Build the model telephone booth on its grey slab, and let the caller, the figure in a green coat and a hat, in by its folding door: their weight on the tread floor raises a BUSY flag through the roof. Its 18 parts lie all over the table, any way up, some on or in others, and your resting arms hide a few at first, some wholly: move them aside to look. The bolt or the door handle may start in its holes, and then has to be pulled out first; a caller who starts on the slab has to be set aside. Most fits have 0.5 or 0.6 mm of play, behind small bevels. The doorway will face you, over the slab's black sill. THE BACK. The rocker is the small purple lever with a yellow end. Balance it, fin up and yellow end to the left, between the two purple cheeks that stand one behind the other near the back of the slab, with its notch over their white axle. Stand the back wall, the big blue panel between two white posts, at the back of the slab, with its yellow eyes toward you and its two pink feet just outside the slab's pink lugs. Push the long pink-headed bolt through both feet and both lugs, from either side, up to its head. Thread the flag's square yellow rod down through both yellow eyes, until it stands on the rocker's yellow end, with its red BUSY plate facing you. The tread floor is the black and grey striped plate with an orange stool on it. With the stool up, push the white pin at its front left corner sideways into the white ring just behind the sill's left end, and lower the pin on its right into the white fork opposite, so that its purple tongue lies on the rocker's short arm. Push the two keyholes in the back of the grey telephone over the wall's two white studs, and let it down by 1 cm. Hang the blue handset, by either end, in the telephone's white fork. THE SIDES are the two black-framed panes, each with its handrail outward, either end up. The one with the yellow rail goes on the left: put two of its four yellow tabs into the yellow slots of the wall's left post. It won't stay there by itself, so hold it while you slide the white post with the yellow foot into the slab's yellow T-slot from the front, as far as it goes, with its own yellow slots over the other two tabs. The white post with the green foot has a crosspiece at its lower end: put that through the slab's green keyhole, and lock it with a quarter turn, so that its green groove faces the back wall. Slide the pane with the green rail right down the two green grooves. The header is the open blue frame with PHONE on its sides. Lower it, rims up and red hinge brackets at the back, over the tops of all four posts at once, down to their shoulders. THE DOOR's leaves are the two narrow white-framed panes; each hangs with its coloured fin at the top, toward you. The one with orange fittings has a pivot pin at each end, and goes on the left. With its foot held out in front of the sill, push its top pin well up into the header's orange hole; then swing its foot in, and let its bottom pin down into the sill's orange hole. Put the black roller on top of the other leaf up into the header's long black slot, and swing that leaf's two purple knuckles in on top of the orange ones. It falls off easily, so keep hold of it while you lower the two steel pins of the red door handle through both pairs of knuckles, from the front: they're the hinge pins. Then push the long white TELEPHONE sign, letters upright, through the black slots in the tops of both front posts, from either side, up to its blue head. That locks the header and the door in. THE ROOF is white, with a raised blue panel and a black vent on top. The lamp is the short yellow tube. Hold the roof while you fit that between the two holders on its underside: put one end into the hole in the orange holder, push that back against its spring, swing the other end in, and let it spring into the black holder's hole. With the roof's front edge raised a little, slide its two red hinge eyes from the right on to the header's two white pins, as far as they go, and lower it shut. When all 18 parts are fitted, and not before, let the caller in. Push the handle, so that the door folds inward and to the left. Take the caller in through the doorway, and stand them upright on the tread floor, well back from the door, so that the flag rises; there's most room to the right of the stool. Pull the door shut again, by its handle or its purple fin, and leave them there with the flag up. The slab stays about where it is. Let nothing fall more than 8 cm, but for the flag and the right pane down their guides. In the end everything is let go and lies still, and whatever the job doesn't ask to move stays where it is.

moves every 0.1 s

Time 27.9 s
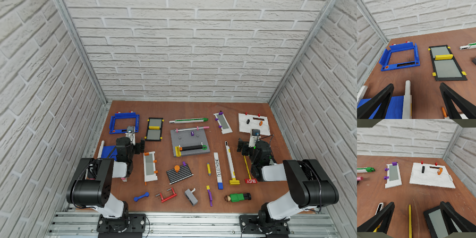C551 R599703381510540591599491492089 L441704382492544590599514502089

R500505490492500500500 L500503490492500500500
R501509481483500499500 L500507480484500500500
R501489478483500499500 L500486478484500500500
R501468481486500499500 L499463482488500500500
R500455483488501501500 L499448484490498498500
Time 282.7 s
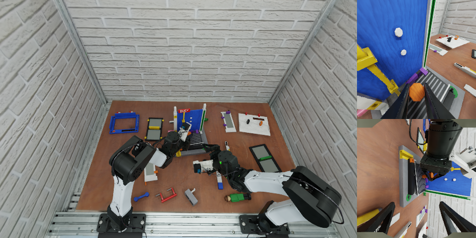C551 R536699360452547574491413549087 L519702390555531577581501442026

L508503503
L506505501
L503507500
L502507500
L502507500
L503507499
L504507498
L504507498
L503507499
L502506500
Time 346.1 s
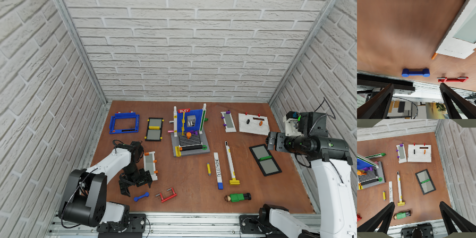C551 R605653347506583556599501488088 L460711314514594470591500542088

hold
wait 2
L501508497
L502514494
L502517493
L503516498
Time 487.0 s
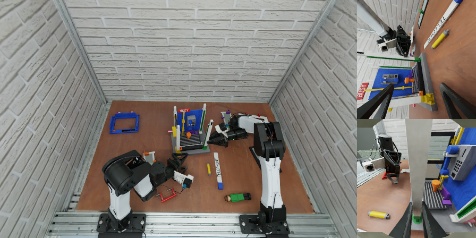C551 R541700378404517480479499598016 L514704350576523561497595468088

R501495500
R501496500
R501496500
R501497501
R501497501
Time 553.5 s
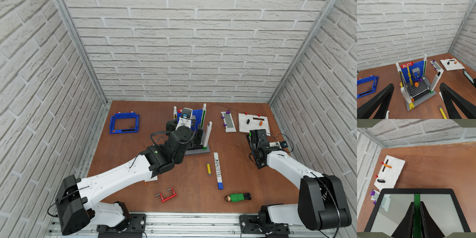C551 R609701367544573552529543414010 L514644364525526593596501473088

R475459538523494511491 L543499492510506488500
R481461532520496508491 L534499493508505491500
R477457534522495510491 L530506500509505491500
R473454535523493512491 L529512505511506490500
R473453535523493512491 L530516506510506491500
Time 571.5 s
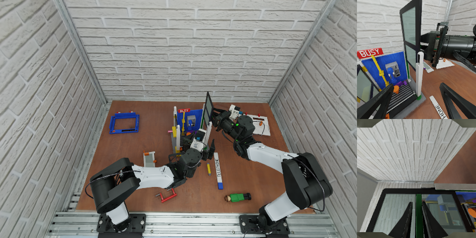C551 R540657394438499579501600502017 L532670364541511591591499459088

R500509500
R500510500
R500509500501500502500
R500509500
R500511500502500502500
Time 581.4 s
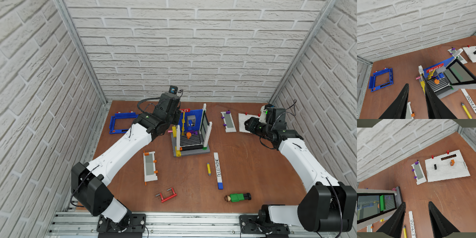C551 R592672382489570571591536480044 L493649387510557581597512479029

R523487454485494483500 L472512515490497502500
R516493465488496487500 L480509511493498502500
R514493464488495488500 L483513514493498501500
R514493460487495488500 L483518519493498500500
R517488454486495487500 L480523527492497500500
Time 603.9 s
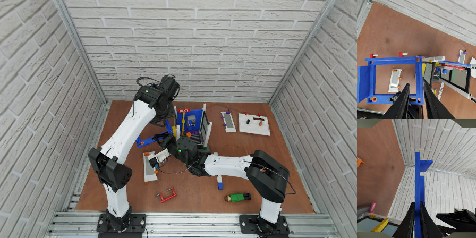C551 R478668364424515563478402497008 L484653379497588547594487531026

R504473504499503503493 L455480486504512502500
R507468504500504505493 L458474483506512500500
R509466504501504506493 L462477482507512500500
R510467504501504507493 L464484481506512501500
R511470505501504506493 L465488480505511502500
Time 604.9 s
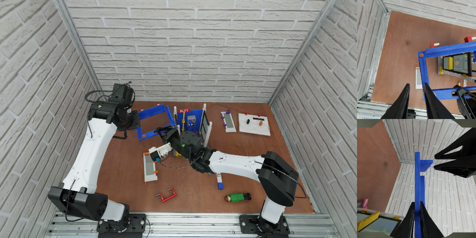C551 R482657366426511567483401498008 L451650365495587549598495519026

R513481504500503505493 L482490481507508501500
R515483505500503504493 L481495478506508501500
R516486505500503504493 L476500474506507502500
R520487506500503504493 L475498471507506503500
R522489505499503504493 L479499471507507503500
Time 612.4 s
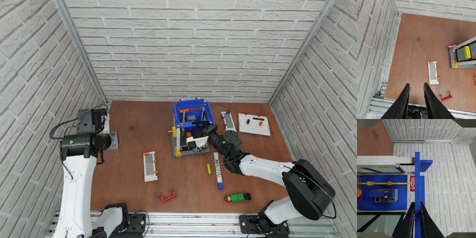C551 R523658377437499578500400499008 L436653347492583556599499515026

R500505500
R500505500
R500504500
R500504500
R500504500
R500504500
R500504500
R500504500
R500504500
R500503500
R500503500
R500503500
R500503500
R500503500
R500503500
R500503500
hold
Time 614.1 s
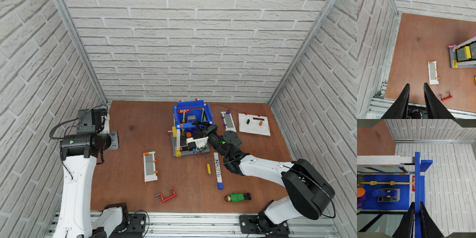C551 R524660377437502578499400501008 L436653347492583556599499515026

R500498500
R500494500
R500493500
R500493500
R500494500
R500494500
R500494500
R500494500
R500496500
R499499500
R499502499
R499504499
R499507499
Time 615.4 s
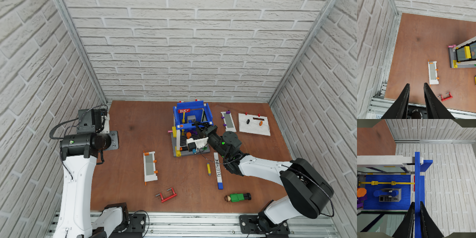C551 R524661377437501578499400500008 L436653347492583556599499515026

R499509499
R499511499
R499512499
R499512499
R499511498
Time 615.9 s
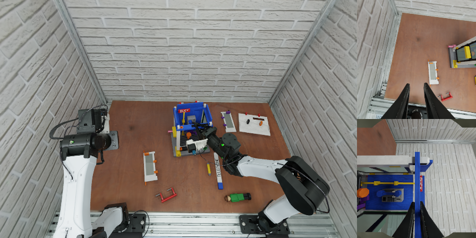C551 R523664377437500578500400500008 L436653347492583556599499515026

R500509498
R500506499
R500506499
R499506499
R499506499
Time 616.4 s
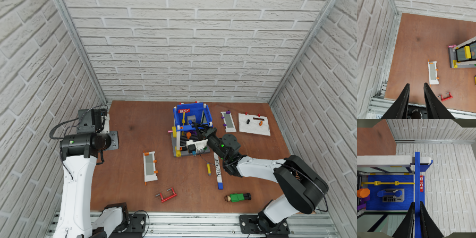C551 R524664377437500578500400499008 L436653347492583556599499515026

R500506500
R500505500
R500505500
R500504500
R500504500
R500504500
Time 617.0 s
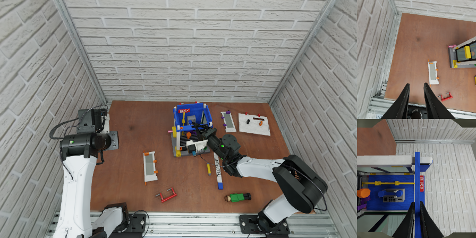C551 R524665377437499578500400499008 L436653347492583556599499515026

R500503500
R500502500
hold
hold
hold
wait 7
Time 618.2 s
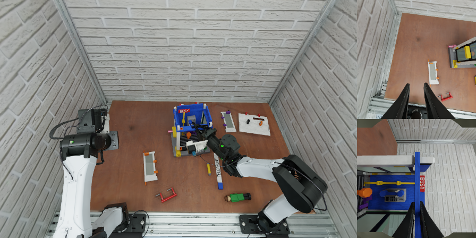C551 R524666377437501578499400500008 L436653347492583556599499515026

hold
R500499500501500500528
R500499500501500500528
R500499500501500500521
hold
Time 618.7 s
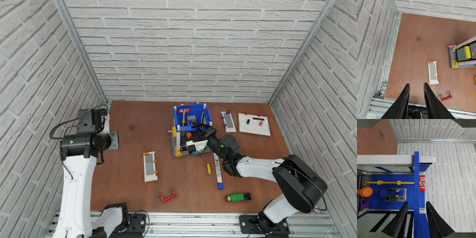C551 R524666377437501578499400500034 L436653347492583556599499515026

hold
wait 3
R501499498
R502499496
R503499495
R504496494
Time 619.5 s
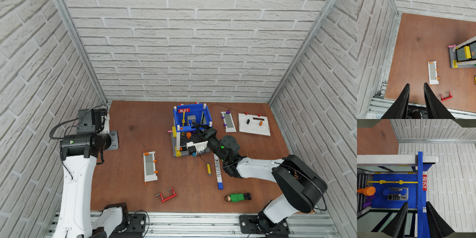C551 R524668376437502578498400501034 L436653347492583556599499515026

R506493491501499501500
R508490489
R509487487
R509488488
R509490489
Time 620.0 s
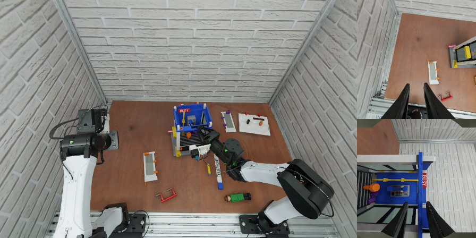C551 R527668373437502578498400501034 L436653347492583556599499515026

R508492490
R507491491
R507492492
R507492492
R507493492
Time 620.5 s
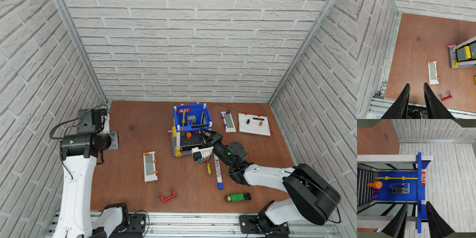C551 R530667369437502578499400501034 L436653347492583556599499515026

R505493494
R503493496
R502494498
R501495498
R501495498
R501495498
R501495499
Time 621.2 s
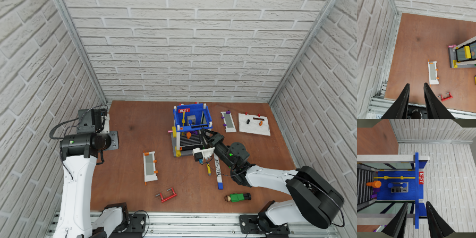C551 R531666368437500578500400500034 L436653347492583556599499515026

R501498499
hold
hold
hold
hold
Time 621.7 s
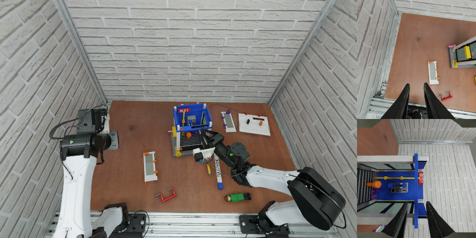C551 R531666368437501578499400500034 L436653347492583556599499515026

hold
hold
R503506500492504501500 L503505503496500498522
R505513500484507501500 L505510506491499496522
R507511498480510503500 L510518514485499493511
R506507496478512505500 L514520520482499492500
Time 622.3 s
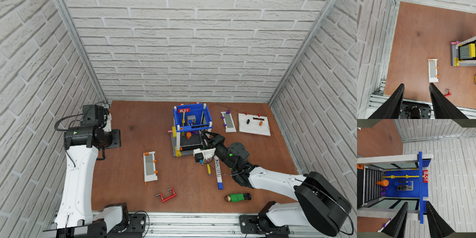C551 R532668367439508579499401510034 L436657348494588548599498516047

R507501495479513506500 L519523524481500492500
R509498495479514506500 L521525523480500492500
R509500498484511505500 L516516515486499494500
R511500498484511505500 L516518513486499494500
R513499497483511507500 L518520513484499495500
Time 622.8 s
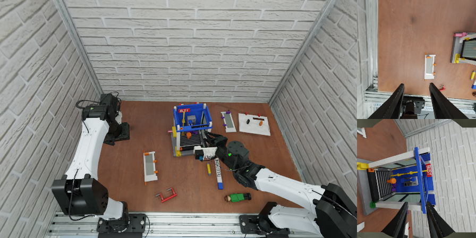C551 R535667364449523583509406532034 L441669359501597523598495517047

R510495497486510506500 L517517512486499495500
R511489499487510508500 L519524512484499496500
R512491502486510509500 L519526509483499496500
R511493503488509508500 L518520508485499497500
R515493505487510509500 L519525507483499497500
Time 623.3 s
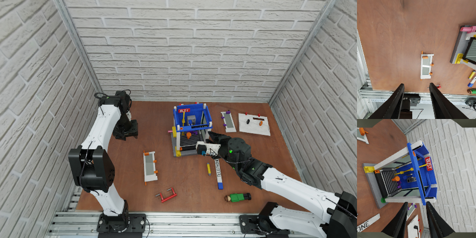C551 R538665362453532582520413545034 L447680366505600503598494518047

R519493507487512509500 L520528505482498498500
R519492508488512509500 L519525503484499498500
R521491507487513510500 L520529501482499499500
R524492507486515511500 L520530500481499499500
R521492506488513509500 L517523499484499500500
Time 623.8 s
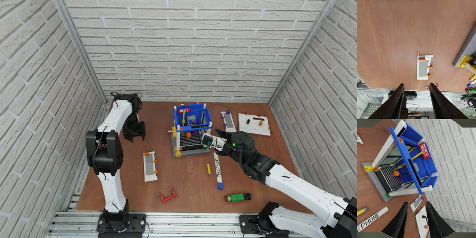C551 R545663365462541583535423554034 L453692370506598484598497519047

R523492505487514510500 L517525499485499500500
R527492504485516511500 L516525498486499500500
R532491502484519512500 L516530501490500500500
R534490499484520513500 L515536500492500500500
R534492495484520513500 L510531492492500500500
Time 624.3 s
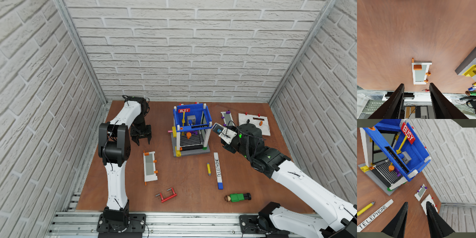C551 R556660366473551582555438556034 L458704372506596473598499518047

R535494494483520513500 L506528484492499500500
R535494491483520513500 L504518485493499500500
R535494489484521513500 L504511489494499500500
R535495486485521513500 L504503494496499500500
R535495484485521513500 L504503494496500500500
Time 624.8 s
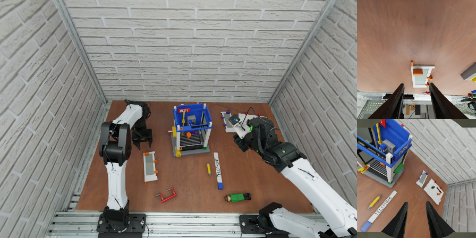C551 R570657363486562577576457548034 L458709370506595470598500519047

R535496483485521513500 L504502493496500500500
R533495482486521513500 L504502493496500500500
R532496480486521513500 L504502493496500500500
R532496479487521513500 L502502494496500500500
R532497478487521513500 L501501495497500500500
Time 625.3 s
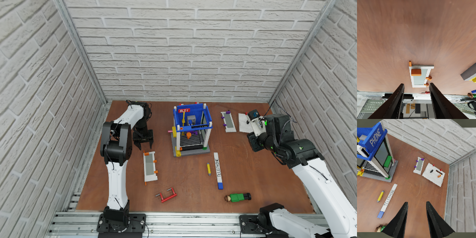C551 R584655358496572569592476530034 L460710369506595468598500518047

R531497478488521513500 L500499496
R530498478488520513500 L499498498
R528498479489519513500 L499498499
R518498485492513510500
R515499488494511508500
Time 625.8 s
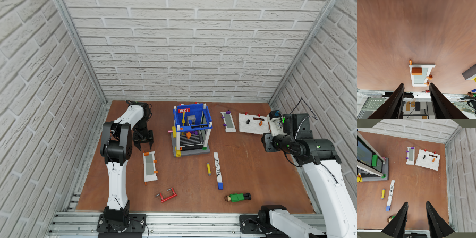C551 R596654351502580560599491508034 L460710368506594466598501518047

R514499490495510507500
R516498492496510506500
R514496494497509506500
R511496495498507505500
R509496496498507504500
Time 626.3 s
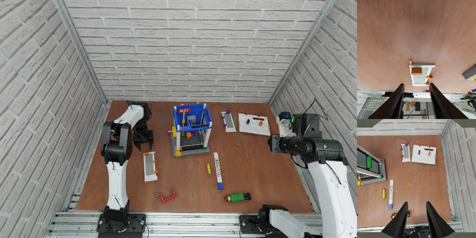C551 R602654348504582557600498496034 L460710368506594466598501518047

R508497497498506503500
R508496499499505502500
R509496500499505502500
R509496501499505502500
R507496501500504502500
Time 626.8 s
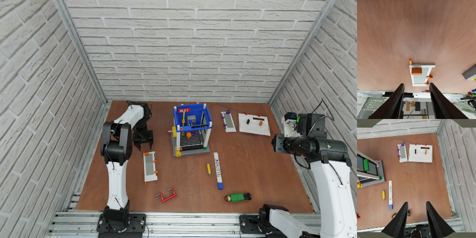C551 R605653347506583556600500490034 L460710368506594466598501518047

R504497502499503501500
R501498502
R501498502
R501498502
R501498502
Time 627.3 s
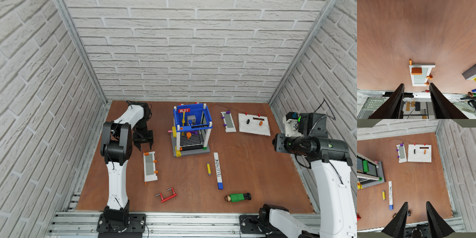C551 R605653347506583556599500488034 L460710368506594466598501518047

R501498502
hold
hold
hold
hold
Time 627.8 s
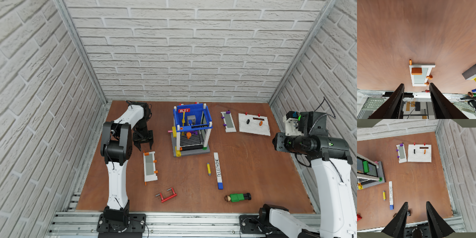C551 R605653347506583555599501488034 L460710368506594466598501518047

L501507498
L501514496
L501518495
L501517495
L501514499
L502513499
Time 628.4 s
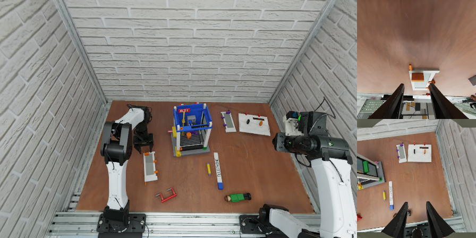C551 R605653347506583555599501488034 L459715366506594466598501518047

L502510499
L501510498
L502511498
L502512497
L502510497
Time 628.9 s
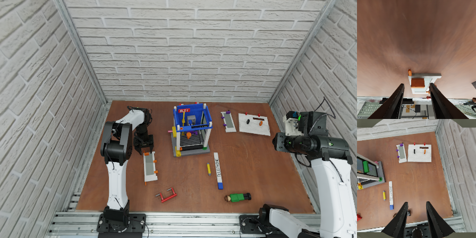C551 R605653347506583555599501488034 L459718366506594467598500518047

L502508498
L502506498
L502505497
L502505496
L502504496
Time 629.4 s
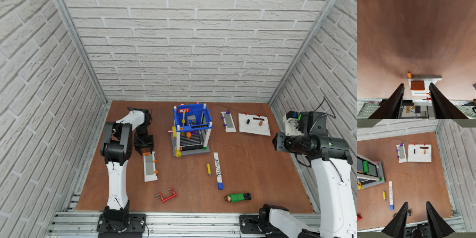C551 R605653347506583555599501488034 L460719366506594467598500518047

L501503497
L501502499500499500465
L500501500500499500465
L500500500500499500482
L500500500500499500488
